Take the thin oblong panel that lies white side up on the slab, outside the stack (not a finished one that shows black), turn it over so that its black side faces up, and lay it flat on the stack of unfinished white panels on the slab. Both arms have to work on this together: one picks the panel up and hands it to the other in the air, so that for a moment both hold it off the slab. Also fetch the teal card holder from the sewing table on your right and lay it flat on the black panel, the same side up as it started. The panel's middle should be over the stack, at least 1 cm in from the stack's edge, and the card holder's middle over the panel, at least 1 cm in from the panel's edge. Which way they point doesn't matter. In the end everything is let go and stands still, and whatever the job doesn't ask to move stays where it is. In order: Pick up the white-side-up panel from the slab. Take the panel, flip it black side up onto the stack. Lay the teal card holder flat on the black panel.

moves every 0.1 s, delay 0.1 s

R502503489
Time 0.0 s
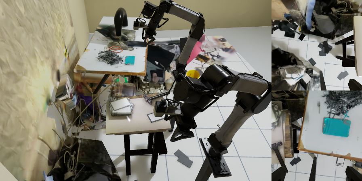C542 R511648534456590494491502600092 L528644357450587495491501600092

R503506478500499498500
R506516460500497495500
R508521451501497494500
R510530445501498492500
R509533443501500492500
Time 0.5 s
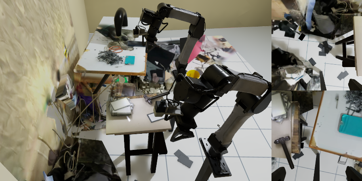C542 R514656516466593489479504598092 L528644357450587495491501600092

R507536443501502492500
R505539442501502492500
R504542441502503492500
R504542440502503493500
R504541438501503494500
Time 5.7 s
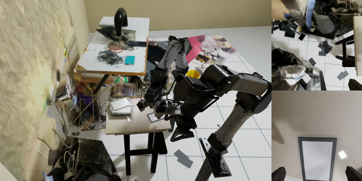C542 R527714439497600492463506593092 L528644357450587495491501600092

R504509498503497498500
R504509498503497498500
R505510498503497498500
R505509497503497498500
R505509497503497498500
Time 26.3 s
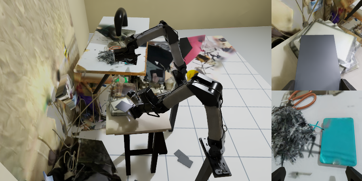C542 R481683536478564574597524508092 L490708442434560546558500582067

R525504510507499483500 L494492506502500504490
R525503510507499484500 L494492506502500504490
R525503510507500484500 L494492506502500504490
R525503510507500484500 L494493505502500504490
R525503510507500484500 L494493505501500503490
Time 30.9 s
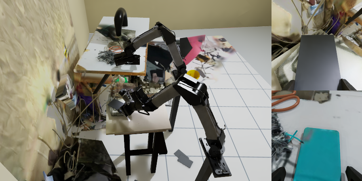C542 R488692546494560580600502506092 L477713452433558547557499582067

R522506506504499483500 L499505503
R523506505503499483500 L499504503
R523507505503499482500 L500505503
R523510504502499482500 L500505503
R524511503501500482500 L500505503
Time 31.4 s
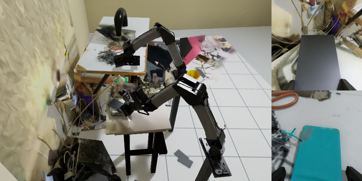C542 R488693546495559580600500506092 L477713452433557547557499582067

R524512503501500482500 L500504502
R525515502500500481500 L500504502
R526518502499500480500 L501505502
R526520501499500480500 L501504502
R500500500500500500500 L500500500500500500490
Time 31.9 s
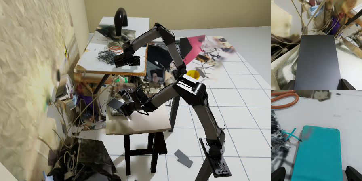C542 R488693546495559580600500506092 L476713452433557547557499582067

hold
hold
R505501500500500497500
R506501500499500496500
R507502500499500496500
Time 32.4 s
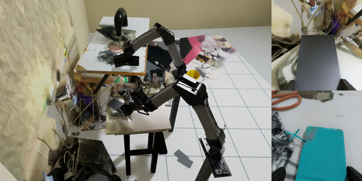C542 R486693546493558581600503507092 L476713452433557547557499582067

R510501500499500494500
R513501500498499492500
R515501501498499490500
R517502503498498489500
R517502503498499490500
R517501503499499491500
R517501502498500492462 L500500500500500500514
R517501502498500492462 L500500500500500500514
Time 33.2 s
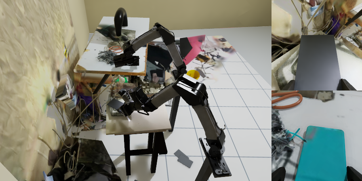C542 R486693546493558581600501509075 L476713452433557547557499582067

R517501502498500492480 L500500500500500500513
R517501502498500491483
R517501502498500491483
R517501502498500491483
R517501502498500491490 L505491497
R517501502498500491490 L510481493
R516491500497500496490 L521472483
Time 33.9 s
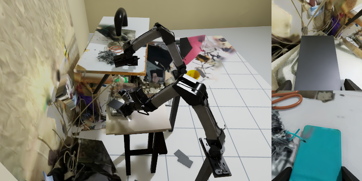C542 R487693547493558581600501509072 L477713452433557547557499582079

R515481497496500500490 L531462473499499499500
R513469492494500505490 L535457459499496497500
R511459488494499510490 L535457450499494496500
R516458472497490509490 L536467438498492494500
R522462457499482506490 L538477429496490491500
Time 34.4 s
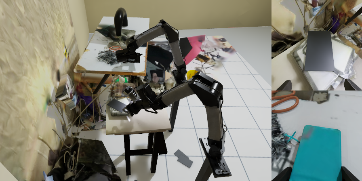C542 R490685545488564576599509509072 L488699439432559544553499585079

R529474440502473502490 L541482427496491490500
R529483434503469499490 L544483429496492490500
R528492435505468498490 L546484430496493490500
R525496435505468498490 L548486433496494491500
R522501434506468498490 L551489435496495491500
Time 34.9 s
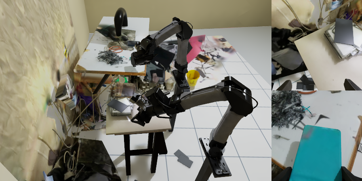C542 R503681519460564565588506548072 L500688410430564530539499592079

R519503433506468499490 L554491437496495490500
R515506432506470499490 L553493443497496491500
R512508432507472500490 L552495449497497491500
R507513431508475500490 L548501460498499491500
R502519429510477499490 L543503469499500491500
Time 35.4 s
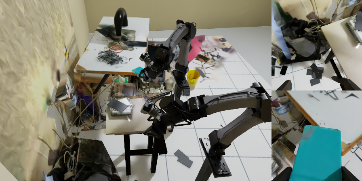C542 R512686492441564548561497579072 L513680385429568518526501597079

R493519426508480500490 L535505481500503492500
R487516424506483502490 L529504488501504494500
R478515426503488504490 L521502497501505496500
R472518428502491505490 L515499502501505498500
R465517438500496507490 L512498505501505499500
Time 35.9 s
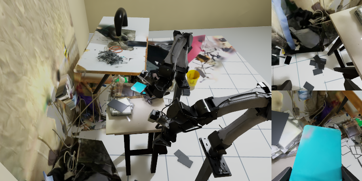C542 R508696465435564541544488589072 L520681378433573517525501597079

R461515447498499508490 L510497505502504500500
R461509461497502508490 L508496504502503501500
R462505471497503508490 L508495503502502501500
R467502484498504508490 L508495503
R473501491500504507490 L508495503
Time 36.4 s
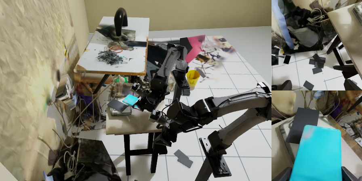C542 R495703450433564538546496589072 L521682378434573518527500596079

R483500495501502506490 L508495503
R490499495502501506490 L508495503
R494498496503500505490 L508496503
R494498496503500505490 L506497502
R494498496503500505490 L504500501
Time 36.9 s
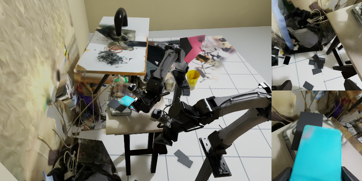C542 R493703449434564538548497588072 L522680379433572519527500596079

R494498497503500505490 L503502501
R494498497503500505490 L503502501
R496498498503500504490 L503502501
R496497498502500504490 L502501501
R497498498502500504490 L502501501
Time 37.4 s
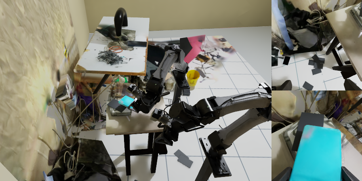C542 R492703449433564538548497588072 L522680379434572519527499596079

R497498498502500504490 L502501501
R497498498502500504490 L502501501
R497498498502500504490 L502501501
R497498498502500504490 L502501501
R497498498502500504490
R497498498502500503490
R498498499
R499498499
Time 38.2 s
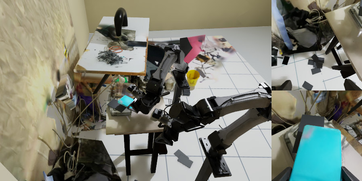C542 R491703449431561539548497588072 L522680379434572520528499596079

hold
hold
hold
hold
hold
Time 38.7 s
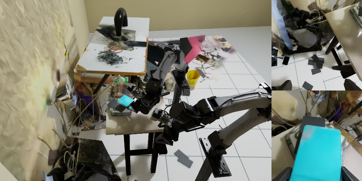C542 R490703448431561539548498588072 L523680379434572520528499596079

R499501503
R497502503501501500490
R494502504500502500490
R493503504
R494502505
R492502506500503500490
R491503505
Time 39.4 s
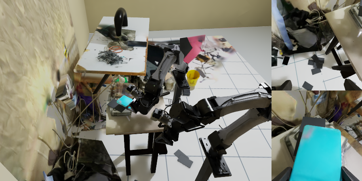C542 R489703449431560540549497587072 L523680379434572520528499596079

R493503503
R494503505500502499490
R493502505500503499490
R493501505
R493503506
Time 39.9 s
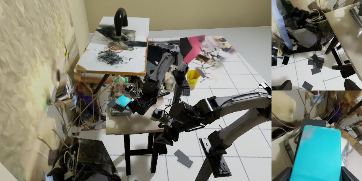C542 R486704449432560542551498586072 L523680379434572520528499596079

R494504507500503499490
R495503505
R494503505
R493503505499503500490
R493503504
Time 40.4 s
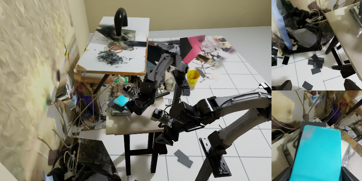C542 R484705451433560543553498585072 L523680379434572520528499596079

R492504504
R493504505499503500490
R493503504
R492503503
R492504504
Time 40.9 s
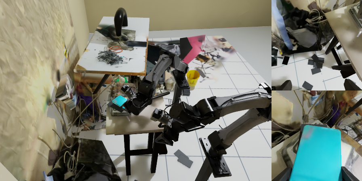C542 R481706451434560544555499584072 L523680379434572520528499596079

R493504504499502500490
R492504503
R491504502499502500490
R492503502
R493505503499502500490
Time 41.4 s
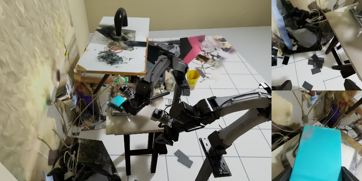C542 R479707452434560545556500583072 L523680379434572520528499596079

R494506504
R495508503500502499490
R496510502
R498509502
R500509503501501498490
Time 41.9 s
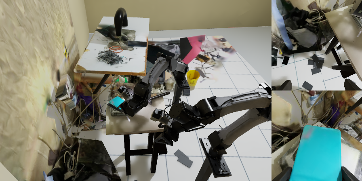C542 R477710452435560546557499582072 L523680379434572520528499596079

R499509502
R499509502
R501510503501501498490
R501509503500501497490
R502509503
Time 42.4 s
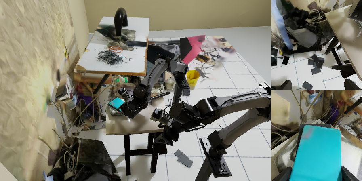C542 R477712452435560547557497582072 L523680379434572520528499596079

R503512503500501496490
R503514504500501496490
R504516504501501495490
R505519504501501494490
R506521504501501494490
R507523504501500493490
R508525504501500492490
R509528505501500491490
R509530505501500490490
R510533505501500490490
R511535505501500489490
R500500500500500500490
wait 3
R500502500500500499521
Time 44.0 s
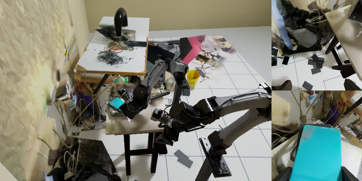C542 R477712452435559548557497582071 L523680379434572520528499596079

R501502500500500499521
R501502500500500499517
R501502501
R501502501
R501502501
R504494498
R508486496
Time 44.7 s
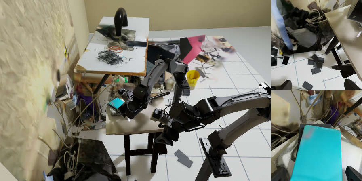C542 R477712452435559548557497582092 L523680379434572520528499596079

R514476493500498499500
R521470492500497499500
R532468490500493499500
R539461489497490500500
R538458492496490501500
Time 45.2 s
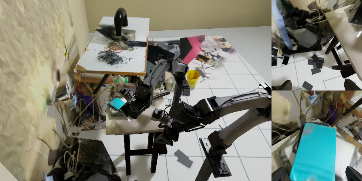C542 R484708451435559548553491584092 L523680379434572520528499596079

R529460492492492503500
R519469491492494503500
R516480495494495502500
R513485495494496502500
R513484495494496502500
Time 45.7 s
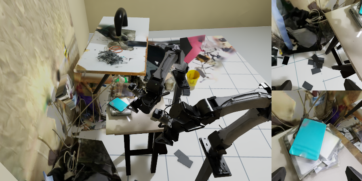C542 R493701450431559542547492588092 L523680379434572520528499596079

R512481493493497502500
R511479493493498502500
R512480495493498502500
R513481497494498501500
R511482498494499501500
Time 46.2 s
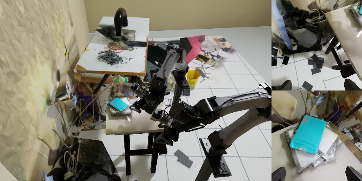C542 R496699449430559540545492589092 L523680379434572520528499596079

R508483498494499502500
R506485499494500501500
R506485499495500501500
R505485499494500501500
R505485499494500501500
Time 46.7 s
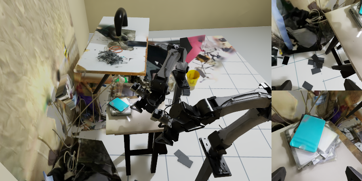C542 R496699449430559540545493589092 L523680379434572520528499596079

R505485499494500501500
R505484498494500501500
R505485499494500501500
R505485498494500501500
R505485498494500501500
R505484499495500501500
R505485499495500501500
R505485498495499501500
R505485499495499501500
R505485498495499501500
R505485498495499501500
R505484499495499501500
R505484499495499501500
R506485498495499501500
R505485499495499501500
R505485499495499501500
R506485499495499501500
R505484499495499501500
R505484499495500501500
R505484498495499501500
R505484498495499501500
R505484498495499501500
R505484498495499501500
R505484498495499501500
R505486499495500501500
R504492499496500500500
R503500499
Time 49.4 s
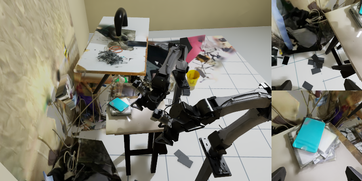C542 R497694448428559537544498590092 L523680379434572520528499596079

R502505500
R502505500
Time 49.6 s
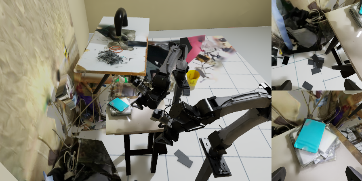C542 R497694448428559537544498590092 L523680379434572520528499596079

done
